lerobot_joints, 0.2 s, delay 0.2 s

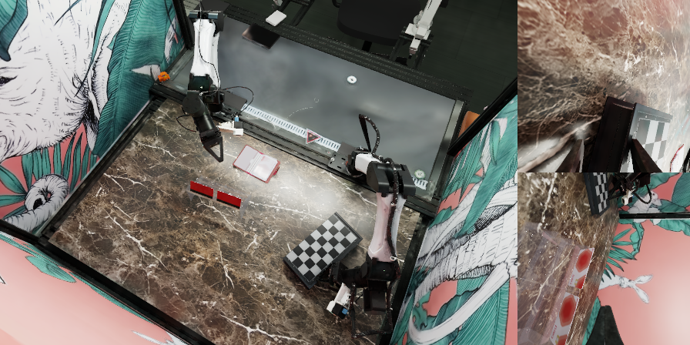R joints 22 59 31 3 -29 -100, 272 -100 190, 55 75 -37, 25 27 93, 0. L joints 24 127 89 -49 44 15, 433 360 33, 30 -63 -72, 0 -75 66, 45. Camera 687 270 1150, -40 -22 -89, -47 88 -1
{"right_j1.pos": 22.3, "right_j2.pos": 58.8, "right_j3.pos": 30.8, "right_j4.pos": 3.5, "right_j5.pos": -28.7, "right_j6.pos": -100.2, "right_grip.pos": 0, "left_j1.pos": 23.8, "left_j2.pos": 127.0, "left_j3.pos": 89.5, "left_j4.pos": -49.0, "left_j5.pos": 43.9, "left_j6.pos": 14.9, "left_grip.pos": 48}

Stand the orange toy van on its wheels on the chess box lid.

{"right_j1.pos": -11.9, "right_j2.pos": 47.6, "right_j3.pos": 34.3, "right_j4.pos": -30.9, "right_j5.pos": -44.4, "right_j6.pos": -109.8, "right_grip.pos": 0, "left_j1.pos": 24.5, "left_j2.pos": 125.1, "left_j3.pos": 93.5, "left_j4.pos": -57.0, "left_j5.pos": 45.1, "left_j6.pos": 16.7, "left_grip.pos": 49}
